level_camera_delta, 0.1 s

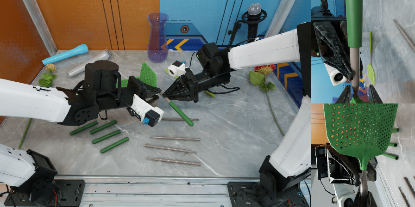R 36 387 396, -93 23 -28, 20 97 13, 9. L 1 390 406, 82 33 47, -27 94 -19, 23. Camera 541, 0 73 68, 100 0 0

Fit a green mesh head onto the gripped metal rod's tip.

R501501498498500499491 L472488491502495501502
